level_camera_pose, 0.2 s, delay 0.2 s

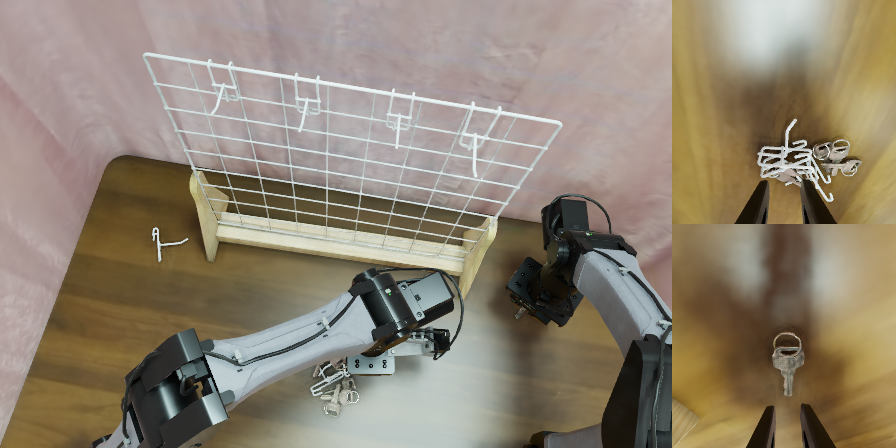R 332 908 245, 0 100 -1, 78 -1 -63, 20. L 55 869 165, -2 100 0, -1 0 -100, 24. Camera 947, 1 92 40, 100 -1 0
R583727311500600499578499437020 L514717291498600500499500400024

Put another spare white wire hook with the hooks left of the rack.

R583726311500600500578500437020 L514721291498600500499500400025
